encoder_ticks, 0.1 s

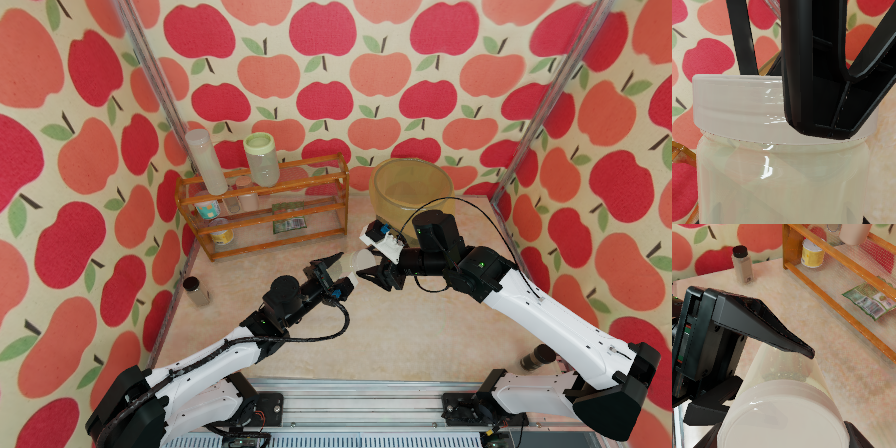R joints 43 74 75 -37 -21 -15, 239 0 315, 33 78 -53, 93 -37 3, 63. L joints -43 59 28 28 4 43, 259 48 264, 68 -73 -3, -55 -49 -68, 63. Camera -134 72 883, 65 0 -76, 0 -100 0
2534,2891,2906,1633,1805,1879,63,1560,2718,2369,2371,2095,2536,63

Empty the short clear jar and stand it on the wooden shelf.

2514,2918,2932,1594,1748,1685,48,1561,2708,2364,2380,2095,2529,46
